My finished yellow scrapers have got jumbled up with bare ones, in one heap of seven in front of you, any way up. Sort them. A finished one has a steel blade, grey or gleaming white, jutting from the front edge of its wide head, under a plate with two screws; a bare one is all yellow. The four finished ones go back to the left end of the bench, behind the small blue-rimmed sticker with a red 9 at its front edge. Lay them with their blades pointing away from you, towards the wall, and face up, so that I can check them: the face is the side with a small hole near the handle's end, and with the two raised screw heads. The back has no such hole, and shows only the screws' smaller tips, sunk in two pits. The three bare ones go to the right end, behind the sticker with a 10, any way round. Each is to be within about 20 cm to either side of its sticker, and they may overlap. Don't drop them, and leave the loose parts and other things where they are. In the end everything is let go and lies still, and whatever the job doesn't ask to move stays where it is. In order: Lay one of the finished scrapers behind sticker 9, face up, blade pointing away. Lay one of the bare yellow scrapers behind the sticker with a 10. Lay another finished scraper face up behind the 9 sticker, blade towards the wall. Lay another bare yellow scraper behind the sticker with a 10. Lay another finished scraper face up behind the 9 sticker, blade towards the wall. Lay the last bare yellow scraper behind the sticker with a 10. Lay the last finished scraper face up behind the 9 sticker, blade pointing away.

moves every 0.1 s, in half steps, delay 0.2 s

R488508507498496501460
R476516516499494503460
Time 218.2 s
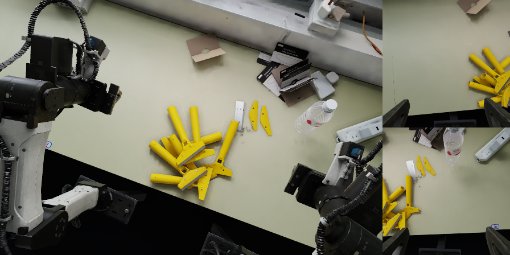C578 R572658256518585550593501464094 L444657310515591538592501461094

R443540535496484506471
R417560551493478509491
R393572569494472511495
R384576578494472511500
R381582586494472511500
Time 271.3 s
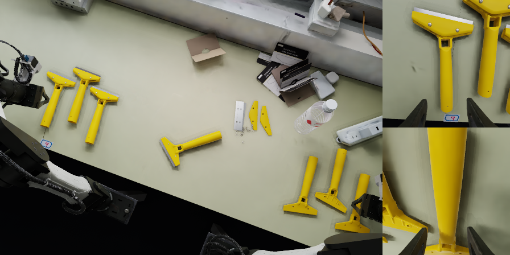C578 R636728236490599513594513470049 L376709320505599513598498480050

R327436547492534507500
R322448555492542501500
R342460563493548494500
R356470566495552491500
R359476567496554491500
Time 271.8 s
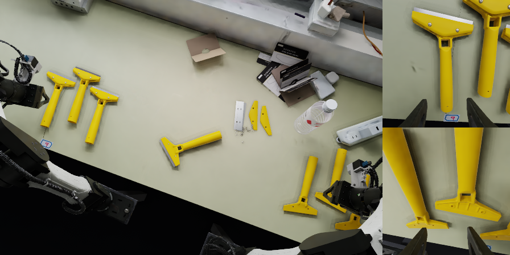C578 R606721244482598506590519462049 L376709320505599513598498480050

R356478566496556491500
R352476567496558491500
R352476567497560493500
R352478567495562493500
R352480565496562495500
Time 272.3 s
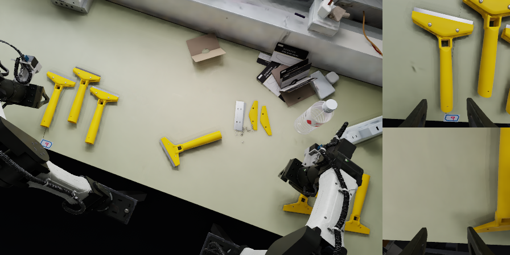C578 R572722256484599502582515444049 L376709320505599513598498480050

R351482564494562496500
R349482564494564496500
R349484564492564495500
R350486572492564495500
R351490581492564495500
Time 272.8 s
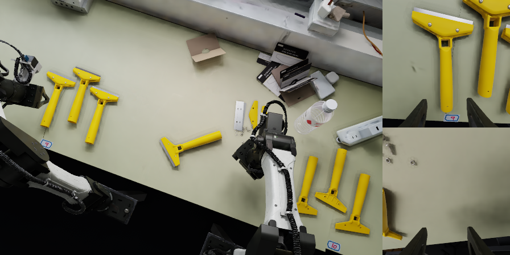C578 R538722267486599498568508427049 L376709320505599513598498480050

R361492573492560495500
R371490566492556495500
R410486550494548496500
R440486534494542496500
R479484512494532496500
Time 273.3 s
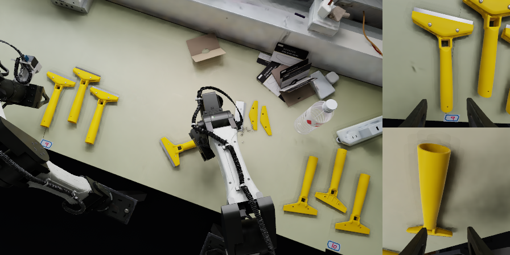C578 R506723280487599496549503413049 L376709320505599513598498480050

R498484507494524496500
R507486502496516495500
R509486501496512495500
R510486498496510495500
R511486500496510495500
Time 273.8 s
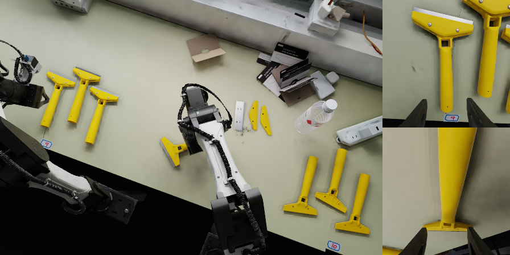C578 R499723283486599496539502408049 L376709320505599513598498480050

R510488498496508495500
R509494496496506495500
R509498495496504495500
R507500497
R504500500
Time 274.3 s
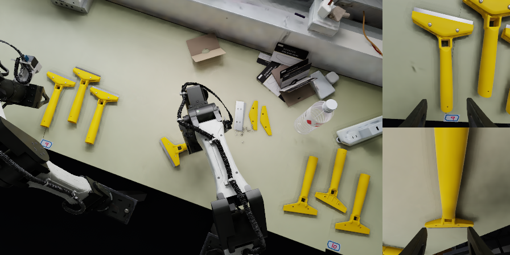C578 R499721282487599495536500407049 L376709320505599513598498480050

R503500503
R504500505
R504502505
R503502503
R503502501
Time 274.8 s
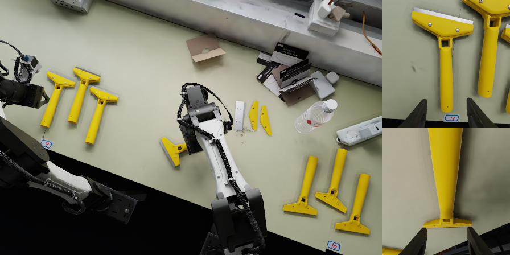C578 R499721282487599494535499406049 L376709320505599513598498480050

R503500501
hold
R505516502 L513496501503498497500
R506532504 L527492503506496493500
R503556503 L564480505516486481500
R501576502 L600466511525478469500
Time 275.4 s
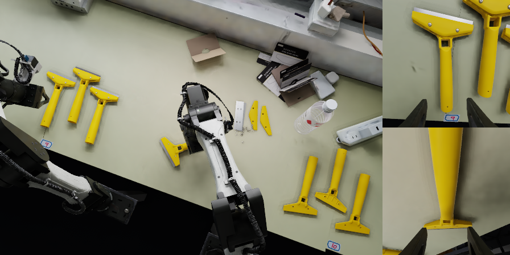C578 R500721282488599494534499406049 L376709320505599513598498480050

R496572501 L643450520531474452500
R492556507507498502500 L666440531532470438500
R492532512510496503500 L677440533527470425500
R492518512510496503500 L682440529520472417500
R492512507507496502500 L684438528511476410500
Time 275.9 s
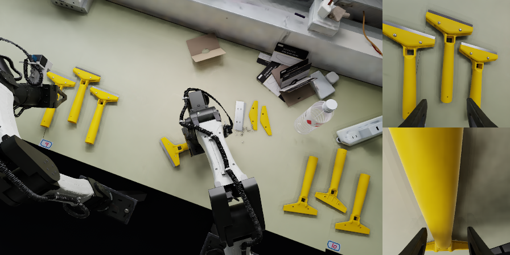C578 R501731281489599492534496406049 L396702320522594526598480490050

R493512503 L683434526503480407500
R494514500 L683430526493486404500
R493514498 L683428524484492403500
R496512500503498501483 L681424521474500405500
R496508501501498502484 L680422517468506405500
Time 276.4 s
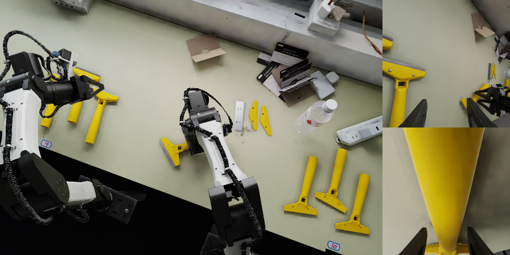C578 R501732282488599494534498406049 L428694324560573532578437499050

R496488501501498502460 L664428514463512414500
R498474501501498502466 L647438514457516422500
R498436501501498502477 L606456513462516440500
R498398501501498502477 L574468514469514454500
R492376514515482511477 L539474513482508469500
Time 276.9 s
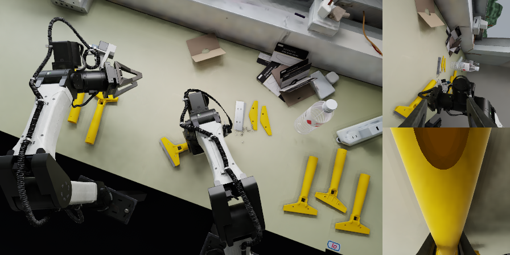C578 R501733282488599495534499406024 L460684326589543517542410510050

R490370519529468521490 L522478513491506478500
R486382525548444531490 L512484510496504484500
R479388540564430540490 L512488508498504488500
R474406555580418540490 L509492507498506490500
R466420567590412540490 L510494505501506491500
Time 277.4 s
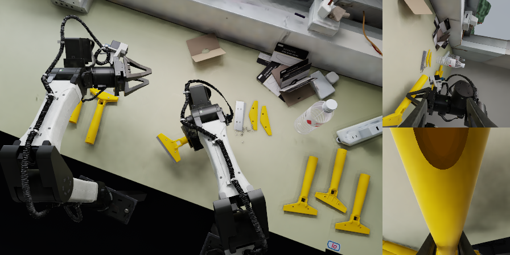C578 R500720287482598504548513413024 L466682327594532511530407520050

R458424574601410534490 L508496505502504493500
R454416582611408532490 L505494502502504495500
R454404588621410526490 L503496501
R456392592629412523490
R456386592635414517490
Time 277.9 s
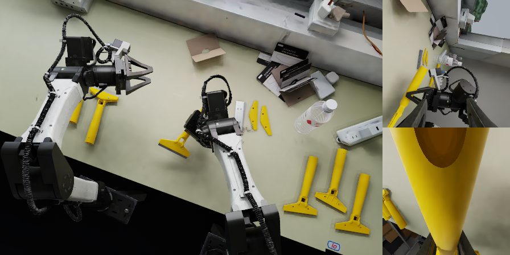C578 R498719297457586528574551456024 L467681328595528509526406519050

R456380587639418511490
R457378585641420506490
R458382580644424503490
R461390577644428496490
R465406571643432492490
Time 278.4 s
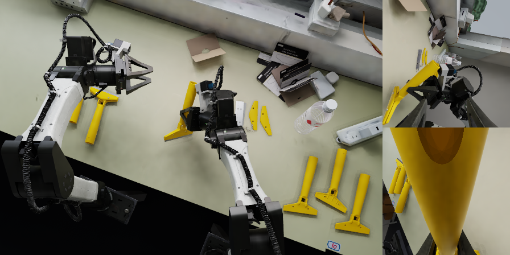C578 R493712312435558549575559529024 L467681328596528508526405519050

R466416562642438486490
R468412557644440484490
R470402556649444481490
R472392556653448480490
R475384557657452479490
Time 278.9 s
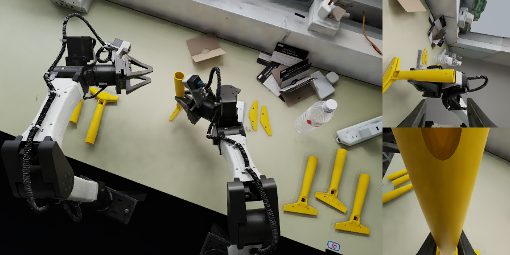C578 R487706325420528553558515580024 L467681328596528508526405518050

R476384550658456476490
R479390545657460474490
R480400538655464473490
R484410530644468475490
R485420523634472476490
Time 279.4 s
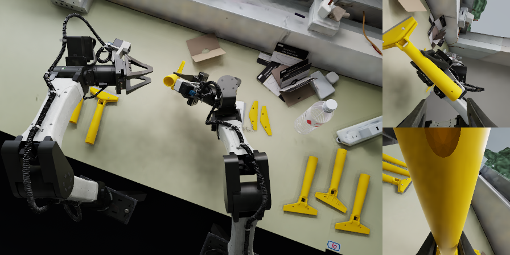C578 R482696336410502543535445576024 L467681328596528508526405518050

R491430510608478480490
R494440502586484484490
R500450494560488490490
R502458493543492494490
R503466492529494497490
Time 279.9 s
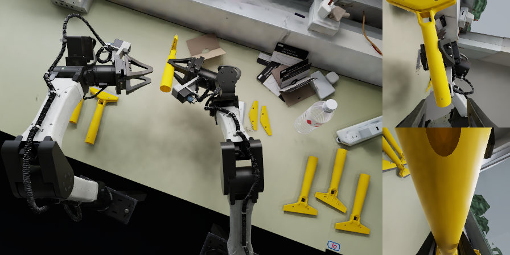C578 R478688340405491529519408534024 L467681328596528508526405519050

R504470494523494498490
R505472496521494498490
R505472496519494499490
R505474496515496499490
R503482497510498498490
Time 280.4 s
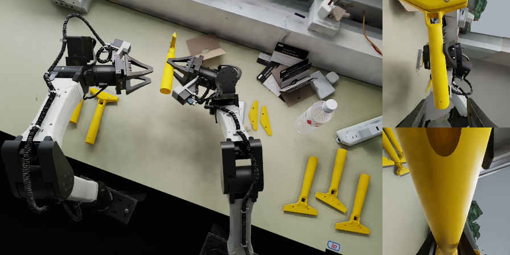C578 R478686339404490526516404524024 L467681328596528508526405519050

R499488498
R497490499
R498490501
R498492501
R498492501
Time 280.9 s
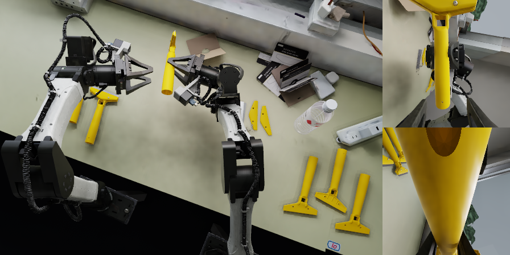C578 R478685338403490524515403519024 L467681328596528508526405519050

R498494501
R500494500
R500494500
R500494500
R500494500
R498494501
R500494500
R500496500
R500494500
R498496501
R500496500
R500494500 L508504503
R500494500 L513508506501498502500
R500494500 L535518512
R500494500 L553530516
R500494500 L559534514503496501500
R500494500 L558532516
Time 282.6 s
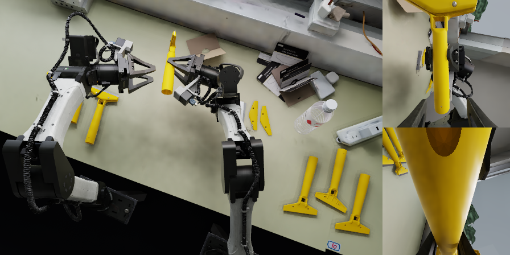C578 R478685338403490524515403520024 L470682329595529508527406519050

R500494500 L541520518504494499500
R500494500 L529512519504494499500
R500494500 L514508514504494499500
R500494500 L507510508
L503512503
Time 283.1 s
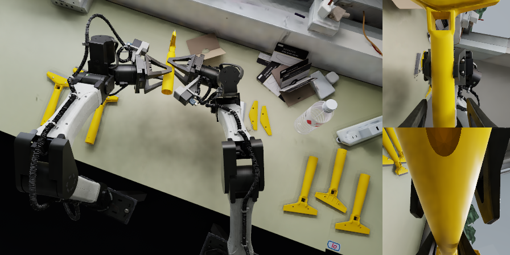C578 R478685338403490524515403520024 L480685330595529508527406519050

L504512499
L504512499
L503514497
L504510499500498500483
L502504499502498499483
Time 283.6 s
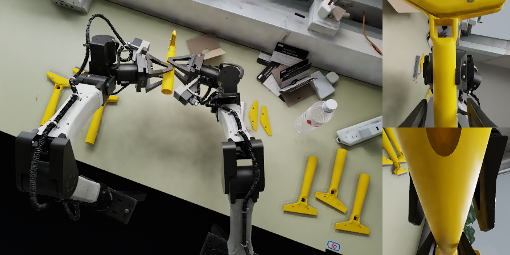C578 R478684338403490523515403519024 L480686331595529510527405519050

L503500501502500499460
L501498502502500499466
R514502497499500503527 L486500497499500503475
R527504492499500503527 L474496495499500503475
R563506474491506504523 L434498495505494509475
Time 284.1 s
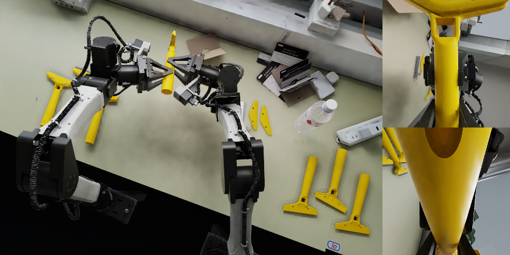C578 R478684338403490524515403519025 L481687331595528510526405518026

R596514455479512506500 L400496496514488514490
R614518429454528513500 L358502499530480529490
R612512412436542518500 L342506496542478544490
R600510404423554523500 L336510492548482559490
R593508409418562525500 L336520490545486566490
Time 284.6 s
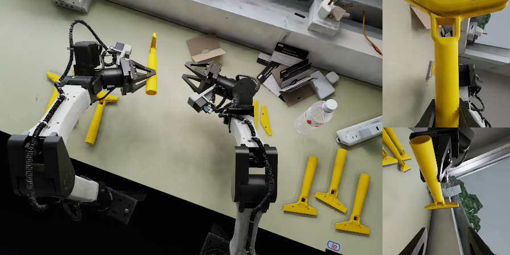C578 R493686331407491536521408532049 L464691332591537521533408519026

R594524417410566528500 L336528490536492572490
R599546417401570532500 L333526493533498575490
R610564417394574532500 L332520498528504579490
R611574410391576533500 L331524500520510580490
R607582404390576531500 L330536499507514579490
